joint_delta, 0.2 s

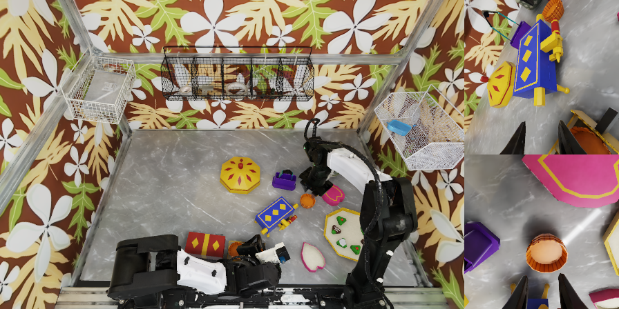R joints 11 109 84 -64 0 61, 350 -230 76, 0 0 -100, -77 -64 0, 29. L joints -84 97 37 14 -53 14, 167 -29 75, 83 -34 -44, -56 -42 -72, 34. Camera -117 59 888, 63 0 -78, 0 -100 0

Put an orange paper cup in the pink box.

R499501501490499504493 L500500500500500500501
